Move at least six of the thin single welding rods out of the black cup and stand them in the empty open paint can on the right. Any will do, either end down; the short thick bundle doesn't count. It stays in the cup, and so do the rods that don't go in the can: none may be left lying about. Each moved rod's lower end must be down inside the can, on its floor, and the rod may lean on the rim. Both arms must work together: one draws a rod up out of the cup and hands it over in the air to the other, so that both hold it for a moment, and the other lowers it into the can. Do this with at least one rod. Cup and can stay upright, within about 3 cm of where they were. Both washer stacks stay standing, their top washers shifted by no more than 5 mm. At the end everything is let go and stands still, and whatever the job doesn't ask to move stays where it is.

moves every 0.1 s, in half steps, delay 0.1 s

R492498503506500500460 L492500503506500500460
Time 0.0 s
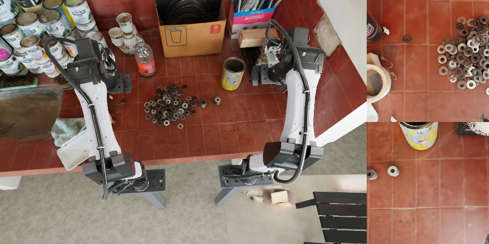C562 R573650373496587550600502504092 L438649366499587550600499505092

R486494506508500500460 L483500506510498501460
R470484510520502500473 L466496512521496504463
R459472510531504500491 L456490513533496504481
R452468509535508501500 L449486512540498505491
R453470507535510501500 L449488512541500504500
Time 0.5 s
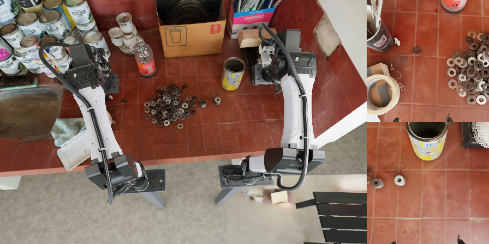C562 R567650376494581558600502507045 L430650369493580559599501510035

R459474510533512501500 L451490516541502504500
R466476509530514501500 L452490517541504504500
R472476509528514503500 L456490516540504503500
R479476507525514503500 L465490513537504503500
R487480504521514501500 L479490510530506501500
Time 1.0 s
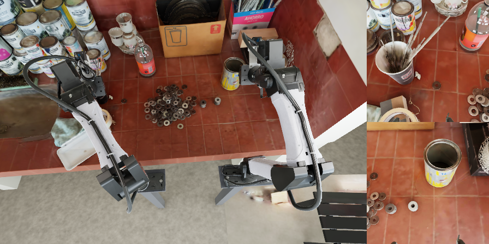C562 R557646379494568573600501507045 L417649373485561578599503516035

R492482503518512501500 L486490509524506501500
R494482503517510500500 L487488507521506501500
R494480503516510501500 L487486504520504500500
R496480501513508501500 L492486503517504500500
R499482501513508501500 L494486503517502500500
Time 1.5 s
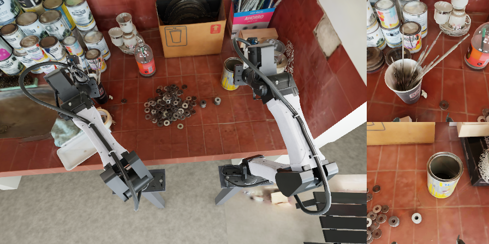C562 R552645381497560580600501504045 L409649376484548586598502517035

R500482500511506503500 L500488500513502498500
R500482500511506503500 L499488499513502498500
R497482500513506501500 L494484500514502500500
R496482499513504501500 L492484500516500498500
R500484497510504501500 L499488499511502497500
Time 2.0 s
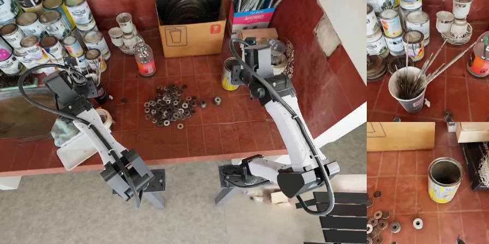C562 R551644382498557582600501502045 L407649377483541589598503517035

R504482499507506501500 L503490497508502497500
R504482499507504501500 L506488497507502499500
R503484497507504501500 L506488497507502499500
R501484499507504501500 L506486497506502497500
R501484499507504501500 L506486497506502497500
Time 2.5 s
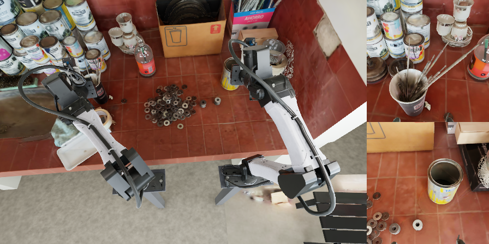C562 R550644382499556583600500502045 L406649377483540590598502517035

R504484499506502503500 L506486497
R503488497 L504488499
R501492499 L501492499
R500494500
R501496501
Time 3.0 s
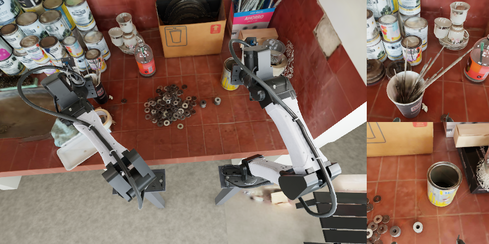C562 R551643381499554584600501501045 L407648376484538591599500517035

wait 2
L501500507504498507500
L504502516506498511500
L512518525509498520500
L516530538510496524500
L517540545510494530500
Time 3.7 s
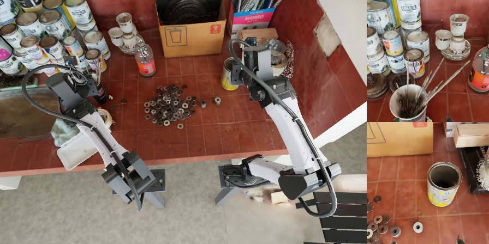C562 R551642381499554584600501501045 L408645380482528594598509516035

L516544547510492532500
L515546548512490537500
L510552549510488538500
L503560557505488535500
L499560555500486531500
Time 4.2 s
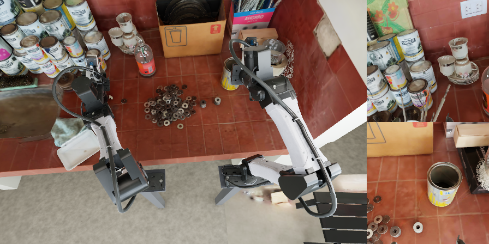C562 R551642381499554584600501501045 L414647391479504598594529519035

L495550540496488521500
L492542534492490514500
L488530533493490510500
L492526537494494509500
L492514534497494509500
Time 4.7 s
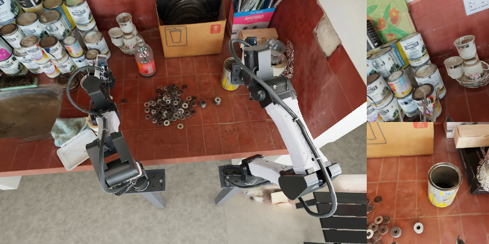C562 R551642381499554584600501501045 L414653399476500597589539522035

L493500530500494508500
L493490530500496508500
L492488528501496507500
L492488528501496507500
L495492528500496506500
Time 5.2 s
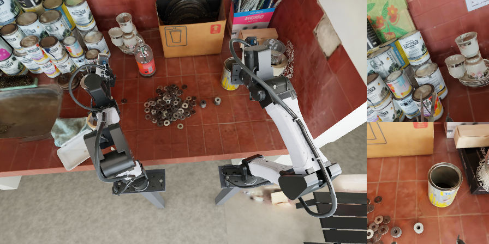C562 R551642381499554584600501501045 L413655403475500597588541523035

L496492524500496506500
L497490517500496506500
L497490514500496506500
L499490513
L499492513
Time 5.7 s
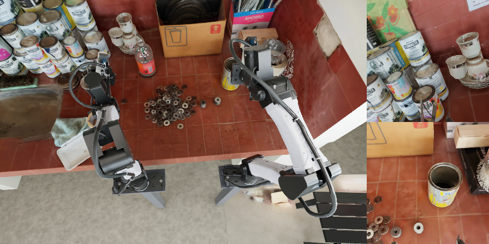C562 R551642381499554584600501501045 L412655405474500597588541523035

L499494513
L499496510
L497498506
hold
hold
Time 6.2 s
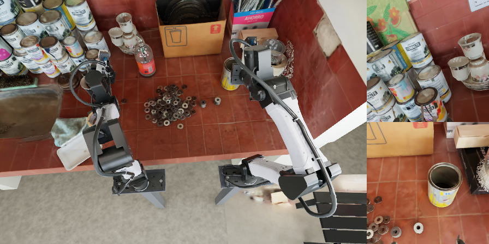C562 R551642381499554584600501501045 L412654406473499596587543524035

hold
hold
L501500501500502500465
L501500501500502500465
L501500499500502500488
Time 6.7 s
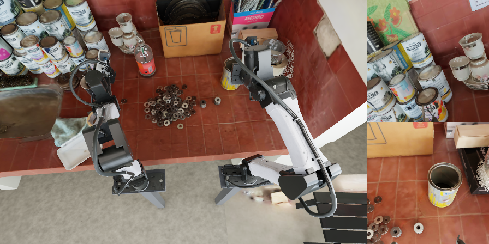C562 R551642381499554584600501501045 L412654406473499596587543524007

L499500499
hold
hold
R490498501501496501500
R483494503504494501500
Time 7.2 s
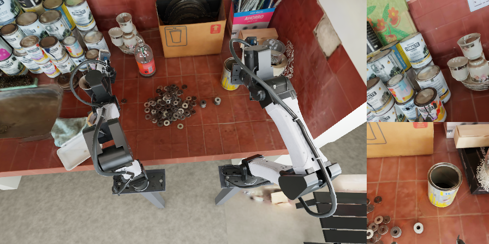C562 R551642381499554584600501501045 L413654407474499596587543524002

R465490505506484503500 L499494499
R449488506507476504500 L499486499500500497498
R434486508507468507500 L503470497
R425486508507464507500 L506450497501500496498
R421486506507462507500 L518426493
